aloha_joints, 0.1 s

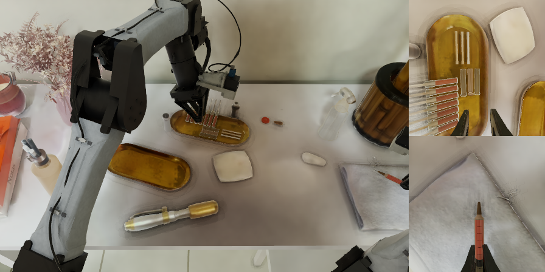R joints -57 105 65 -58 -24 -110, 212 -429 47, 26 32 -91, 78 -62 0, 10. L joints -22 147 139 -94 20 83, 390 9 66, -32 -25 -92, -93 26 25, 26. Camera -81 -2 573, 62 0 -78, 0 -100 0
[-0.383, 2.571, 2.420, -1.634, 0.354, 1.456, 0.28, -0.989, 1.831, 1.136, -1.014, -0.413, -1.913, 0.10]

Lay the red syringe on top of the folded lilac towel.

[-0.390, 2.578, 2.429, -1.633, 0.376, 1.472, 0.28, -1.004, 1.858, 1.117, -0.981, -0.409, -1.911, 0.05]
